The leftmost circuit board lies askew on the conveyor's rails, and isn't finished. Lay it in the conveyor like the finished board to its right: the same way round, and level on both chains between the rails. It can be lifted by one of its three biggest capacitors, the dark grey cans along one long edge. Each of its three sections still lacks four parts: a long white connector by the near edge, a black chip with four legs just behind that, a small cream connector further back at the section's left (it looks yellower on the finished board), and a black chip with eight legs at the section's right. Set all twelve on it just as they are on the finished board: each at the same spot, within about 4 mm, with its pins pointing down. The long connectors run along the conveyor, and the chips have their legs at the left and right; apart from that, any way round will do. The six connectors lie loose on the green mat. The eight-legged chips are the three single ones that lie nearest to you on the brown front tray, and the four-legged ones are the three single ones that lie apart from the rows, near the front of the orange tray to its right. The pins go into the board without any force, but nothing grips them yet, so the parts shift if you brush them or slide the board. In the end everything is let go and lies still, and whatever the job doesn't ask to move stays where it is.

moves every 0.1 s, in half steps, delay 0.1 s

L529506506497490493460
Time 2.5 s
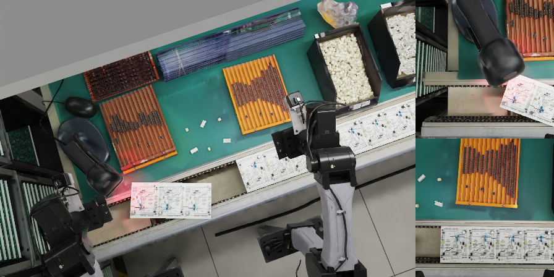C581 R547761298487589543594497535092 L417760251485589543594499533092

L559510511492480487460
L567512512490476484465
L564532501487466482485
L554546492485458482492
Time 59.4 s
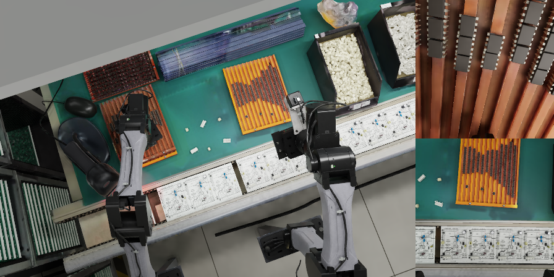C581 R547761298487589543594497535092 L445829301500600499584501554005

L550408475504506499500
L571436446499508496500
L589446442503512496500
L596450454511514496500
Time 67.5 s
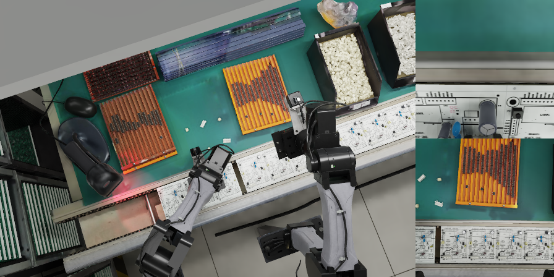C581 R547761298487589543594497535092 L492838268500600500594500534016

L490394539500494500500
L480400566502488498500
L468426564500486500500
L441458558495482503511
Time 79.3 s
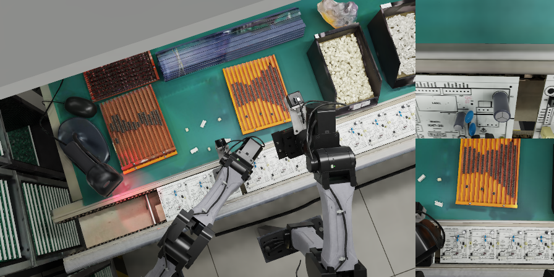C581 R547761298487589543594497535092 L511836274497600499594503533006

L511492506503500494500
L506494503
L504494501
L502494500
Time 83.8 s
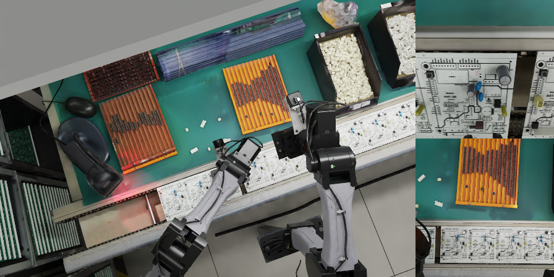C581 R547761298487589543594497535092 L508827272500600500594500534016

L427460463506500503514
L412470451505500505508
L435466474510500501500
L440462485514500500500
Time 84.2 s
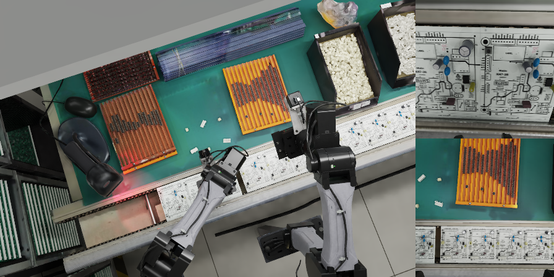C581 R547761298487589543594497535092 L498824263498600497594503535030

L436466484516500500500
L416472469514500502500
L432470482514500502500
R498522512494500499460 L433470486516500502500
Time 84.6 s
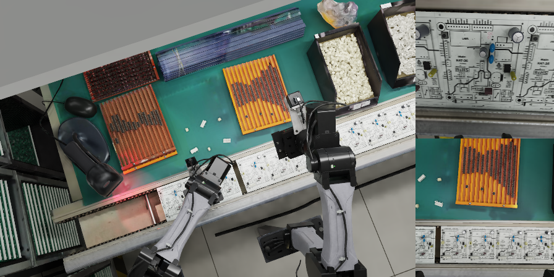C581 R547761298487589543594497535092 L488823257499600498593502536030

R499544522490500497460 L432474482516500502500
R499566534486500496460 L416476467514500504500
R499558532488500496473 L432474480514500504500
R498558538488502496483 L434472480516502504500
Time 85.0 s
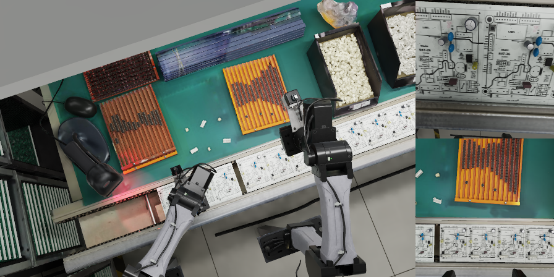C581 R546767300488592538594498535038 L479821251499600500593501538030

R498560540491500495495 L431476476513502506500
R500576544487502494500 L414476463511500508500
R501564536489502494500 L431476474511502508500
R501564536491502495500 L430478469509502507500
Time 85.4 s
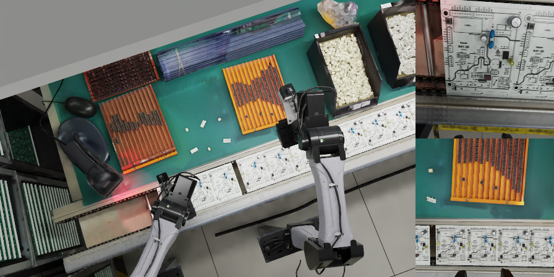C581 R546776304489594531594500535028 L470819247499600505592499539030

R500564538491500493500 L425482459507504509500
R500576540487500492500 L411482448505502509500
R499566534489500492500 L429480457505502509500
R499564532487500492500 L430482455503504508500
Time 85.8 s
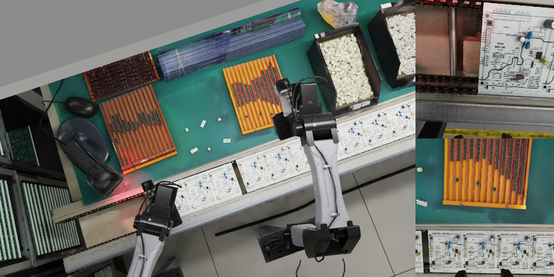C581 R546786310491596525594500534027 L460817242499600509591497541030

R497560532487500492500 L427484449502506510500
R497568536485500492500 L412486438501502510500
R498554530489500494500 L435486448501504508500
R497548532491500495500 L437488448499508508500
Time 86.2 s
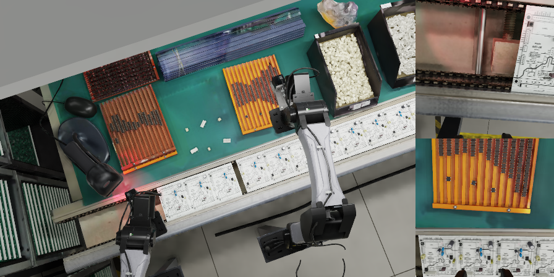C581 R546796314493598517594501534027 L449816237497599512590497543030

R497548534491500493500 L433490446499508508500
R496560540487500492500 L420488438501506506500
R497550532491500493500 L445488447499508504500
R496552528491500493500 L451488448499512504500
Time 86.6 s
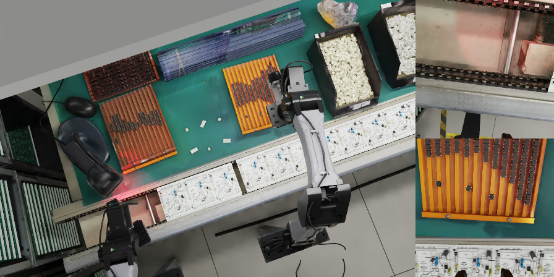C581 R546805318495599510594501534027 L437814231493599513589500546030

R498554528491502493500 L449490448500514502500
R495564532489502492500 L440490443502510502500
R496552524491502493500 L462492456502512502500
R497548520491502495500 L475494466502518500500
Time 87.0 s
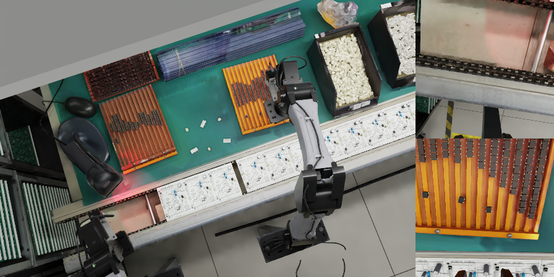C581 R546813322497600505594501534027 L426813223491599513588501548030

R497540518493502495500 L480494471502516498500
R497544518493502495500 L474494468502510498500
R498544512493502495500 L479492475502510500500
R499538508495500495500 L488496482502512498500
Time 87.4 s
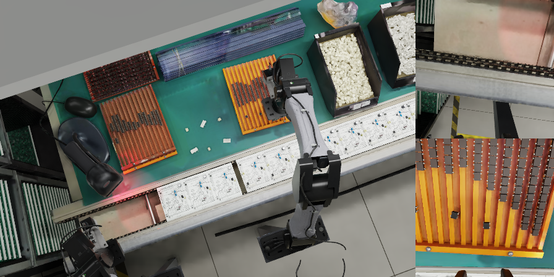C581 R545820324498600502594501534027 L421813219491599513589502546030

R499532508497500495500 L492498489502510498500
R499530504497500495500 L491498491504508499500
R498534500495500495500 L491498493504506501500
R499536496493500495500 L491498495506504501500
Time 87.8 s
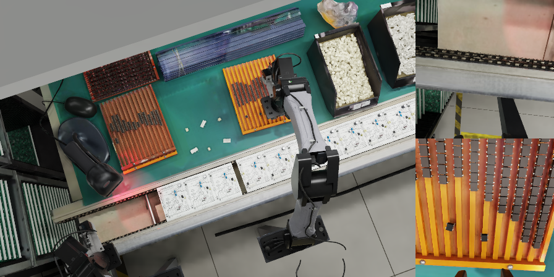C581 R545822326498600503594501534027 L419814216493599513590501544030

R499538494493500495500 L491500495506504503500
R499538490491500495500 L490502497504504501500
R500534488491500495500 L494502499504504501500
R500530484491500495500 L496500501506504503500
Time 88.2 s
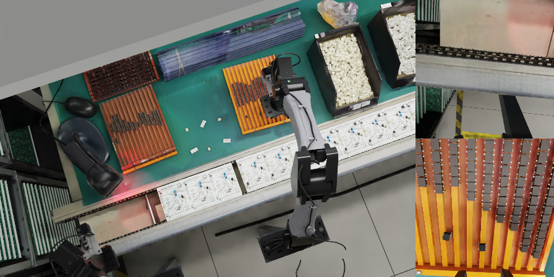C581 R545824327498600503594501534027 L418814215494599512590500543030

R500528484491500495500 L497496504506502503500
R501526482491500495500 L497496504506502503500
R500524484491500495500 L497494504506500503500
R499524482491500495500 L497494504506500503500
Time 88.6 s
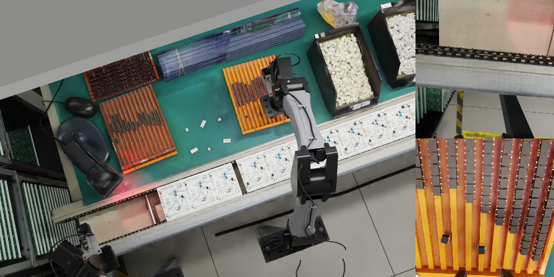C581 R545825327499600504594500534027 L418814215494599512591500542030

R500522484490500497500 L498494502506500503500
R502516488492502497500 L498496502506500503500
R503506494
R503500494
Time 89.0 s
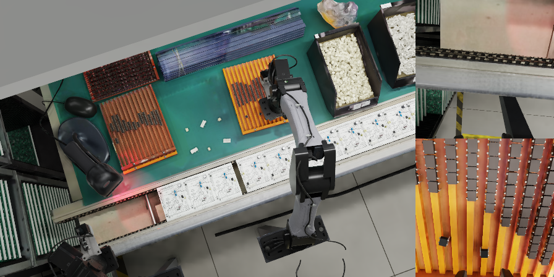C581 R545828326500600500594500534027 L418814215493599514591500542030

R501498496
R501496496
R501496496
R501498496
R501498496
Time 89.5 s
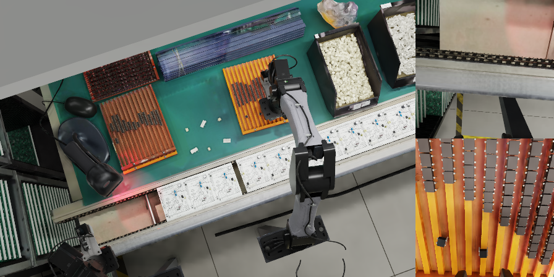C581 R545828326501600500594499533027 L418814215493599515591500542030

R500498498
hold
hold
hold
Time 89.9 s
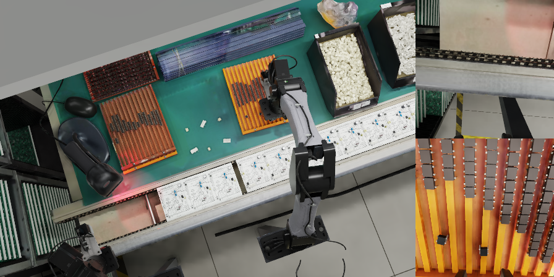C581 R545828325501600499594500533027 L418814215493599515591500542030

hold
R497506504
R497514506
R497520508
R497520508
R497524508
R497526508
R497528510
R497530510
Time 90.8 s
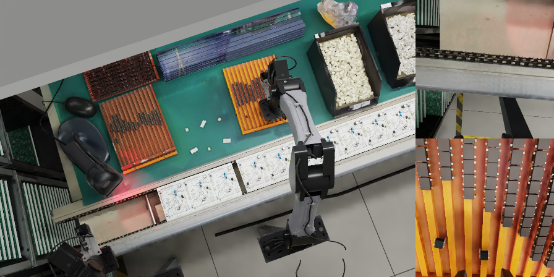C581 R545830325501600498594500533027 L418814215493599515591500542030

R496526512
R497518510
R497514510
R497512510
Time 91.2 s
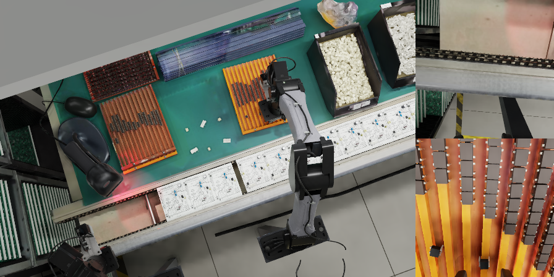C581 R545832325501600497594500533027 L418814215493599515591500542030

R497512510
R497510510
R497510508
R497508506
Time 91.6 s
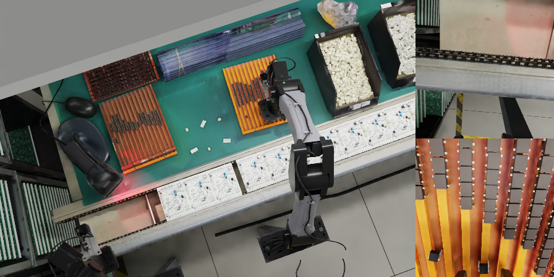C581 R545833325501600499594500533027 L418814215493599515591500542030

R497504504
R500502502
hold
hold
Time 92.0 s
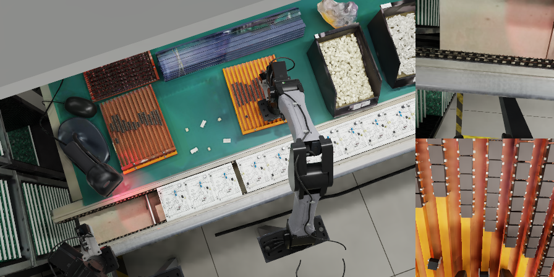C581 R545834326501600499594499533027 L418814215493599515591500542030

hold
R500500498500500500495
R500500498500500500495
R500500498500500500492
R500498500500500500492
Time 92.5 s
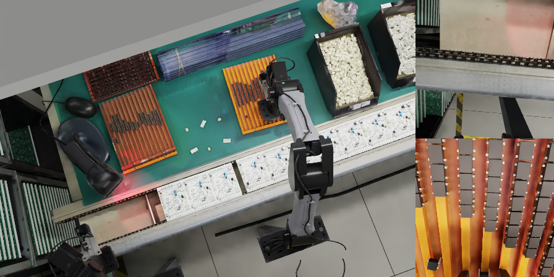C581 R545834326501600499594499533022 L418814215493599515591500542030

R500498500500500502492
R500498500500500502492
R500498500500500502494
R500498498500500500495
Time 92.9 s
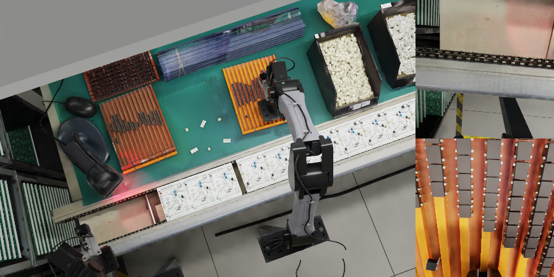C581 R545834326501600499594499533011 L418814215493599515591500542030

R500498500500500500495
R500498500500500500495
R500498500500500500495
R500498500500500500495
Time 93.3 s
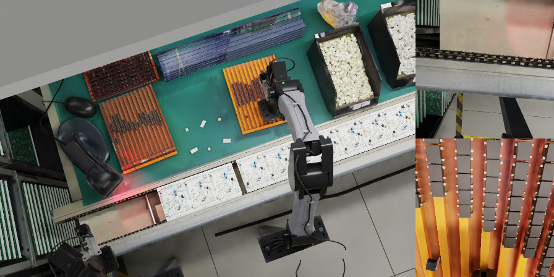C581 R545834326501600499594499533005 L418814215493599515591500542030

R500498500500500500495
R500448502500500500506
R500400502
R478396485
R457410463
R441434435
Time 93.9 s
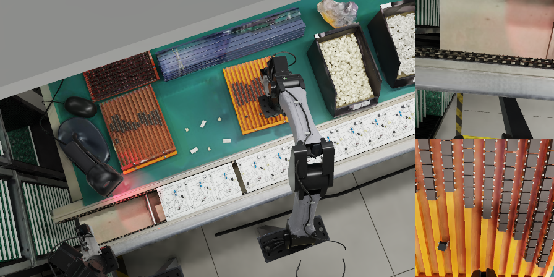C581 R544826327501600499594499533005 L418814215493599515591500542030

R434456424
R436472424
R440482428
R458480455504506503500
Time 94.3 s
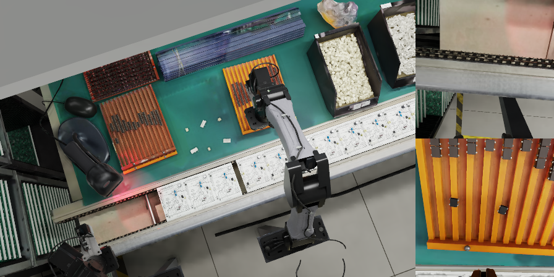C581 R533823315502600497593499536006 L418814215493599515591500542030

R455480463508506503500
R451478464509506505500
R438480452509506505500
R446478466511504506500
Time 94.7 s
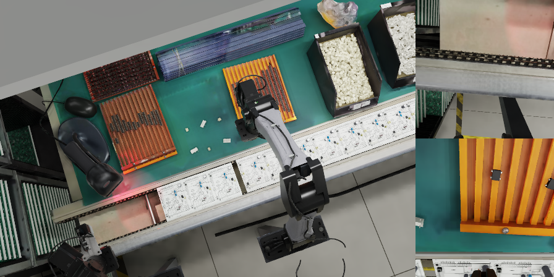C581 R526824306503600494594499535006 L418814215493599515591500542030

R446480468511506506500
R445482464511506506500
R434484452509506505500
R446480466509504505500
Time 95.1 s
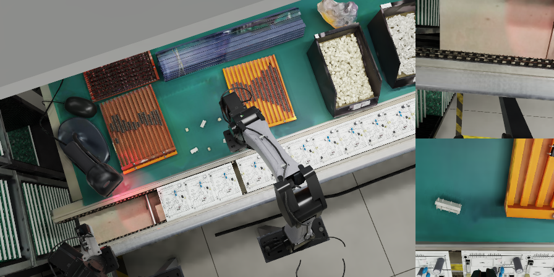C581 R518824298504600495593499536006 L418814215493599515591500542030

R448480468509506507500
R447482464509508507500
R438484452509508507500
R447482462509504507500
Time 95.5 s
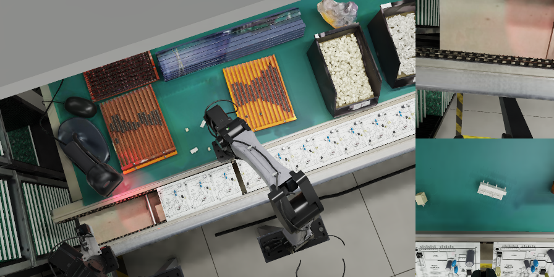C581 R509825291504600495593498536006 L418814215493599515591500542030

R449486464509506507500
R447492464509508507500
R436498454507508507500
R447494464507506507500
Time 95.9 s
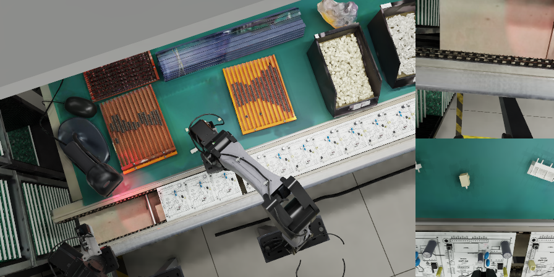C581 R501826283504600496593498536006 L418814215493599515591500542030

R447492464507506507500
R445494460505508507500
R435494448503506505500
R447494460503504505500
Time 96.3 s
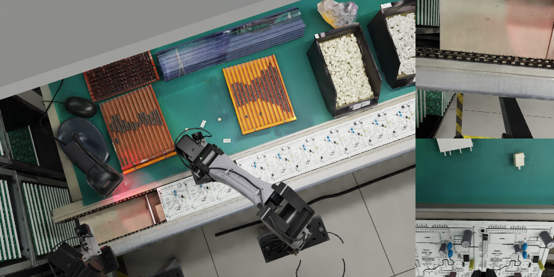C581 R493826275502600497593499536006 L418814215493599515591500542030

R444496466503506505500
R438498467503508505500
R424498456503508505500
R437496464503504505500
